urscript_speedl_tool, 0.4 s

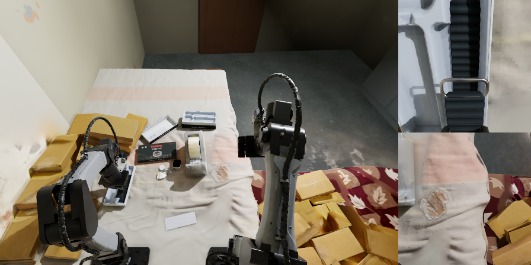R 192 539 370, 1 87 49, 100 -2 1, 93. L -324 788 342, 1 100 -3, 100 -1 -6, 23. Camera 849, 1 78 63, 100 -1 0

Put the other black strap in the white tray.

speedl(in_tool([0.000, 0.000, 0.000, 0.00, 0.00, 0.00]), a=5) # right
rq_move(0) # right
speedl(in_tool([0.000, 0.001, 0.041, 0.00, 0.00, 0.00]), a=5) # left
rq_move(204) # left
